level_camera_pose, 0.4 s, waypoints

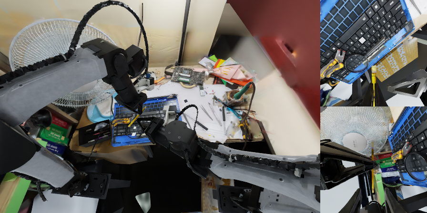R -83 446 189, -79 28 55, 22 96 -16, 36. L -96 446 238, 20 97 -16, 79 -26 -56, 4. Camera 590, -3 86 50, 100 4 0
R479612297421528555522596484036 L476612309520597484579474444004

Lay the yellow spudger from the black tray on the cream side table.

R473613301421528555523596484023 L476612309520597484579474444000
